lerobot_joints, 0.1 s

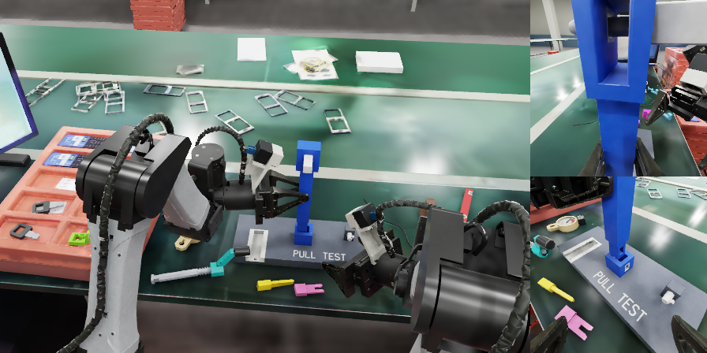R joints -13 82 19 22 -50 -34, 305 -135 79, 64 65 -42, 71 -70 1, 93. L joints -13 118 49 66 67 1, 383 -46 150, 17 -98 -2, -98 -17 2, 27. Camera -262 -45 730, 76 8 -64, 10 -99 0
{"right_j1.pos": -12.6, "right_j2.pos": 82.0, "right_j3.pos": 18.6, "right_j4.pos": 22.3, "right_j5.pos": -50.2, "right_j6.pos": -34.2, "right_grip.pos": 100, "left_j1.pos": -13.2, "left_j2.pos": 117.9, "left_j3.pos": 49.4, "left_j4.pos": 65.7, "left_j5.pos": 67.0, "left_j6.pos": 1.2, "left_grip.pos": 29}

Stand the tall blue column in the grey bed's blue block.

{"right_j1.pos": -12.6, "right_j2.pos": 82.0, "right_j3.pos": 18.6, "right_j4.pos": 22.3, "right_j5.pos": -50.2, "right_j6.pos": -34.2, "right_grip.pos": 100, "left_j1.pos": -13.4, "left_j2.pos": 118.0, "left_j3.pos": 50.3, "left_j4.pos": 64.5, "left_j5.pos": 67.2, "left_j6.pos": 1.9, "left_grip.pos": 0}
